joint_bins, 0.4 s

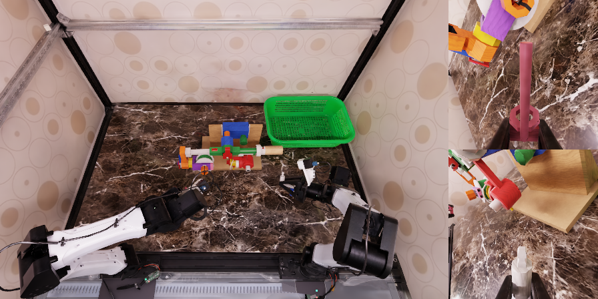R joints -15 82 32 -21 -71 -36, 272 -236 105, 43 85 -30, 65 -53 -54, 15. L joints -62 68 47 -48 -39 2, 213 139 140, 69 5 -73, -58 -55 -59, 25. Camera -89 -15 912, 53 0 -85, 0 -100 0

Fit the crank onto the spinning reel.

156 137 121 139 135 136 0 113 141 124 155 115 139 0
